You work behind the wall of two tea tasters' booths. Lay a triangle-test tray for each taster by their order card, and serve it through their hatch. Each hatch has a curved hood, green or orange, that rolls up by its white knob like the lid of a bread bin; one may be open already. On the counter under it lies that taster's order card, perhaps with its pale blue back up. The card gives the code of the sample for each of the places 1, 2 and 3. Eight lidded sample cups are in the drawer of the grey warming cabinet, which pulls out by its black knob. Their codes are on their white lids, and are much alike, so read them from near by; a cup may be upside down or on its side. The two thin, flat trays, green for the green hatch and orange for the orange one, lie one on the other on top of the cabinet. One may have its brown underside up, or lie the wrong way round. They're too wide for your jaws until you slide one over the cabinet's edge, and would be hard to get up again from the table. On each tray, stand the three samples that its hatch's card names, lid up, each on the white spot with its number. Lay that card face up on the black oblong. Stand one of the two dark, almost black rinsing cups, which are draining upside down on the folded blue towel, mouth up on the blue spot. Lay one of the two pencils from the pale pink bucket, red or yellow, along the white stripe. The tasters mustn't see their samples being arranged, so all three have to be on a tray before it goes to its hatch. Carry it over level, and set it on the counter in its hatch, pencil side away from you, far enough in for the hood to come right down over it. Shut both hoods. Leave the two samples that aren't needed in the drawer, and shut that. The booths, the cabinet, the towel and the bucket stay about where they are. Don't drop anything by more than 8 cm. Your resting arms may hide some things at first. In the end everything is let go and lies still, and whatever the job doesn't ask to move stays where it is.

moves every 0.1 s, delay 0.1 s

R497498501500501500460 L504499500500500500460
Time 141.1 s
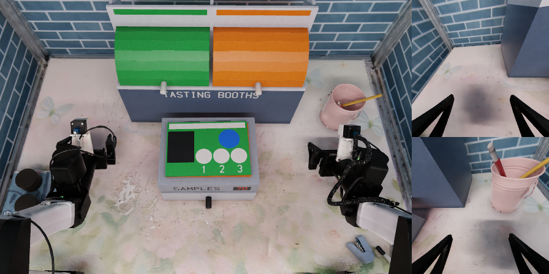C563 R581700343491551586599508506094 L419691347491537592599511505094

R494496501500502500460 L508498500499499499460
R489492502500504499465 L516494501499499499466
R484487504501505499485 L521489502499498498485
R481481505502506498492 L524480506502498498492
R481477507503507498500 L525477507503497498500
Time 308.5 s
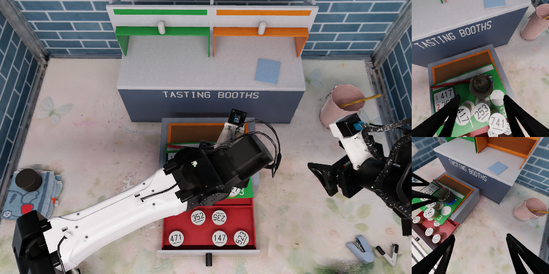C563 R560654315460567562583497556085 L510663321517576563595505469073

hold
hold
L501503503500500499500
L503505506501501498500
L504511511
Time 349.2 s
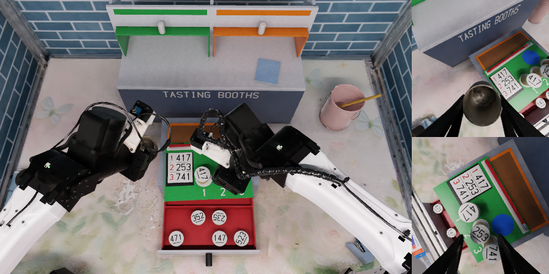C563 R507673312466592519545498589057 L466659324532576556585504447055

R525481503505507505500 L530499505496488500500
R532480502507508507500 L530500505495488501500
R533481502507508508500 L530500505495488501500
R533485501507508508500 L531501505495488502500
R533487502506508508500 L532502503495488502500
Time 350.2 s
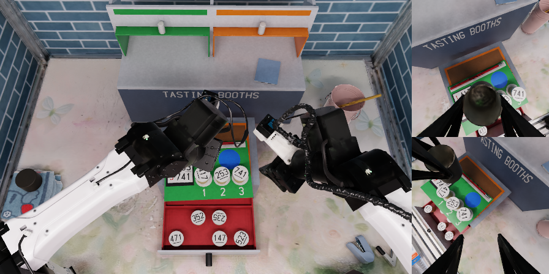C563 R533662314460582540566495575057 L498659326523582552592499460055

R522494499505504505500 L522506503496493504500
R524491499506505505500 L525513504496493503500
R526491499507505506500 L522520503496493504500
R523494499505504505500 L519519504497493504500
R523492499506504505500 L512516502498495504500
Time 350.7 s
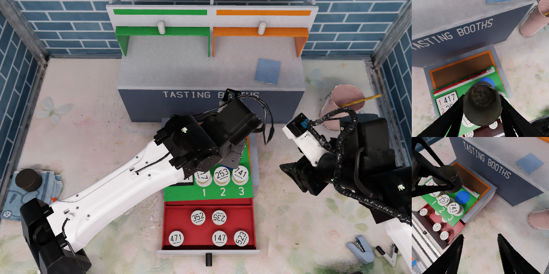C563 R545659315460577550575496566057 L510662327521584550594498465055

R519491500506502506500 L502511501498496504500
R514495499504501505500 L497505502500497503500
R512495499504501504500 L497503503500497503500
R509495499504500503500 L497505503500498503500
R510496499504501503500 L497505502500498503500
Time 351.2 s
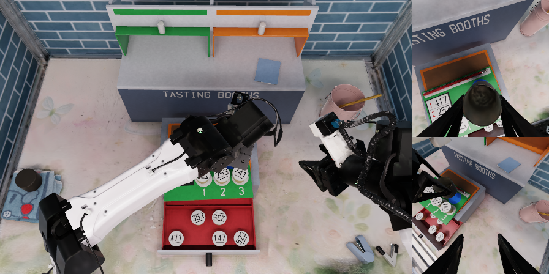C563 R554656315460572557579497561057 L513664327519585549594498467055

R510497499504501503500 L497506502500498503500
R507498498503500502500 L497506502500498503500
R505498499503500502500 L497506502500498503500
R505497499503500502500 L498505501500499503500
R503498499 L498502501
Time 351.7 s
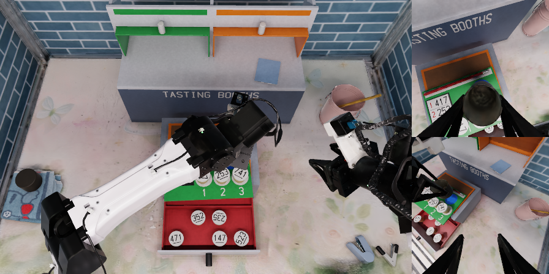C563 R558654315460569560582497557057 L513665328517586549595499468055

R503499499
R502500499502500501500 L500498500
hold
hold
hold
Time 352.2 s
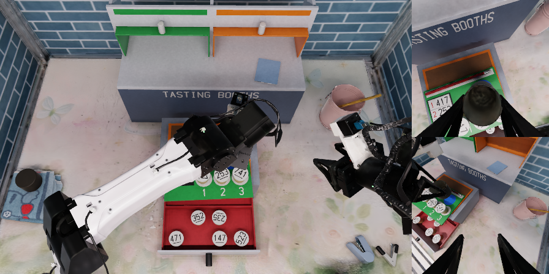C563 R560654315460568562583497556057 L512665328516586549595501469055

hold
hold
hold
hold
hold
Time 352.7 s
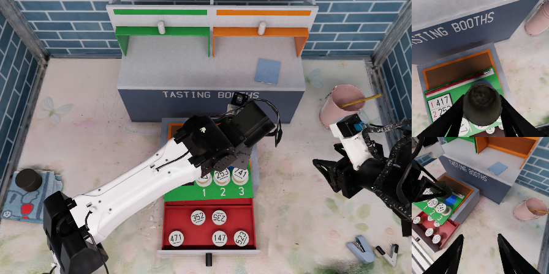C563 R560654315460567563583497556057 L512665328516586549595501469055

hold
L502502501500500499500
L504505502501500498500
L505512502
L505519502
L504519501
L503514501
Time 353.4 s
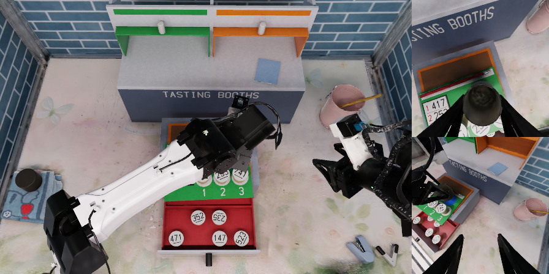C563 R560654315460567563583497556057 L513669328515586549595501469055

L503509502502500497500
L502509501502500497500
L501507500
L501503500502500497500
L500500500502500498500
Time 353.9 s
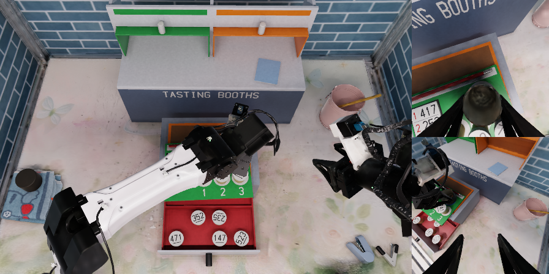C563 R560654315460567563583497556057 L513676328514586548595502469055

L498500499
L497500499
L497500499
L497500498
L497500498
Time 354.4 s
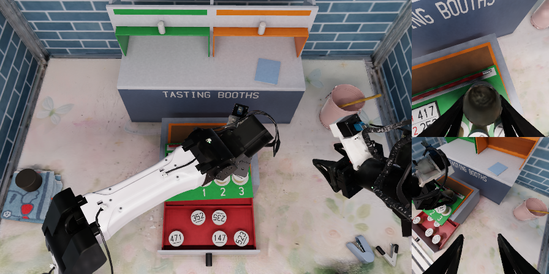C563 R560654315460567563583497556057 L513676328516586549595501468055

L497500499
L498500499
L498500499
L498500499
L498500499
L498500499
L498500499
L498500499
L498501499
L498500499
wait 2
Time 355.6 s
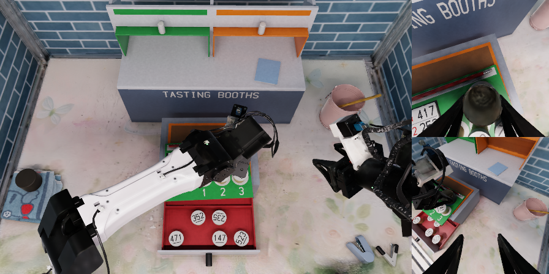C563 R560654315460567563583497556057 L513676328516585550595500469055

hold
L499500500499500501518
L500500500499500500518
L501500501499500500512
L503499501
L503499501
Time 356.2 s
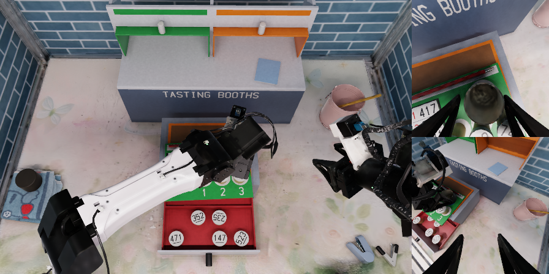C563 R560654315460567563583497556057 L512676327515586549595502469072

L504499501
L503497501
L503496500
L499490498498500501500
L495484495497500503500
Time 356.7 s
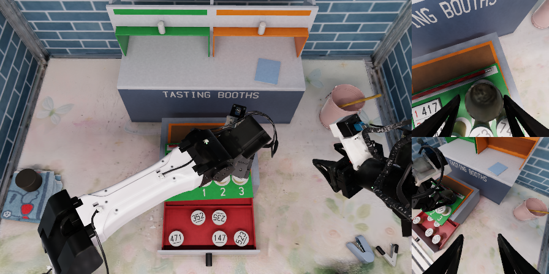C563 R560654315460567563583497556057 L512675327515586549595502469073

L500480498501503503500
L504485501504505503500
L506489502509509506500
L509486503514513507500
L511480502518516507500
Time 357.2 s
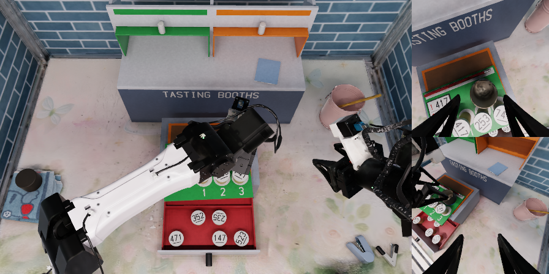C563 R560654315460567563583497556057 L512667327516584552593505464073

L512476503521517507500
L509472502523517507500
L510470502524517507500
L510471501524516507500
L510472501524515508500
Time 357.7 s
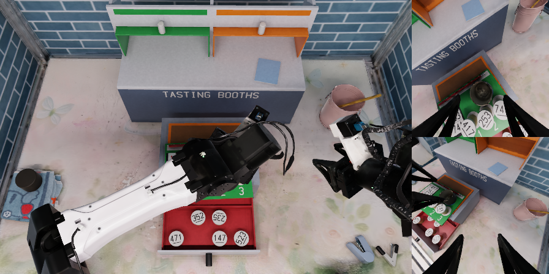C563 R560654315460567563583497556057 L516660324520574564582523448073

L510475500524514508500
L510476500525514508500
L510477498525513508500
L511476498526512508500
L511476497526510508500
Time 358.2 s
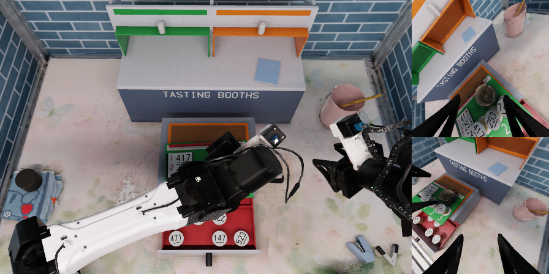C563 R560654315460567563583497556057 L519655321526559576566547442073

L509476495527509508500
L506477493527508509500
L504477492526507509500
L501476490526505509500
L498476488526503509500
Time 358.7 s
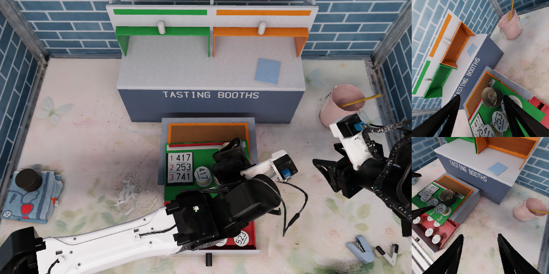C563 R560654315460567563583497556057 L522653316530541586548572449073

L493478485526502509500
L490479483525500509500
L485480482524498510500
L482480480524496510500
L478490477522495510500
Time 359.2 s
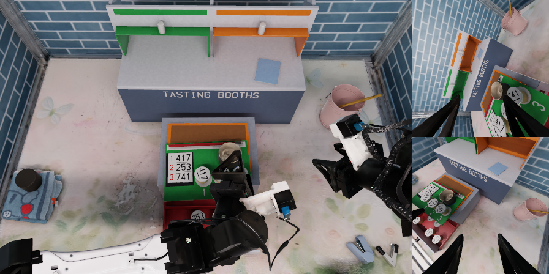C563 R560654315460567563583497556057 L519652307529521593530591470073

L475498475521494510500
L474508476517493510500
L476510479514492508500
L481507485510493504500
L485510489507493503500
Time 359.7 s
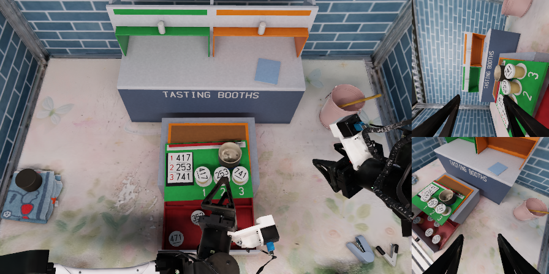C563 R560654315460567563583497556057 L511658297523506597510599492073

L487513491505495503500
L489515491504496503500
L491514492503497502500
L493512493502498501500
L493510494502498500500
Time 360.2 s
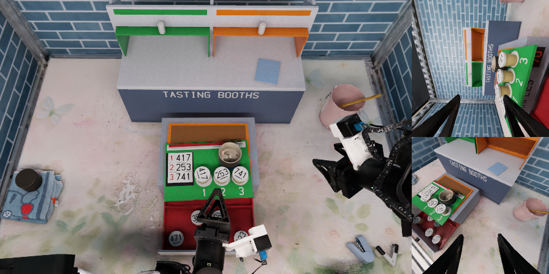C563 R560654315460567563583497556057 L507663294518501598502600498073

L494510494502499500500
L495510495501499501500
L496510495
L496510496501500501500
L497510497
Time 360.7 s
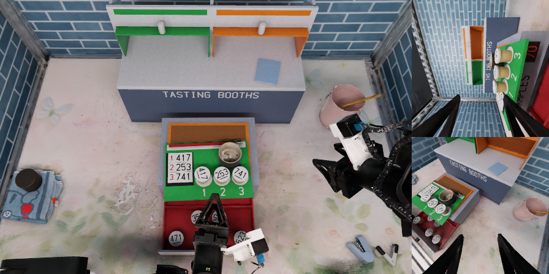C563 R560654315460567563583497556057 L506665292516500599500600500073

L497509498
L498505498
L498503498
L498504498
L499504498
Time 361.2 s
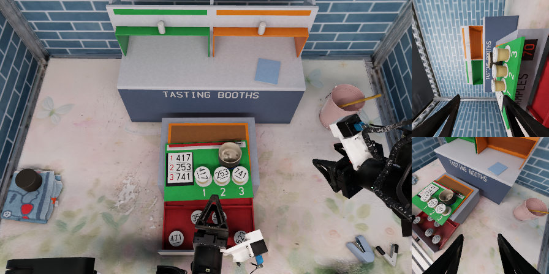C563 R560654315460567563583497556057 L506667292516500599498600501073

L499504498
L500503499
hold
hold
hold
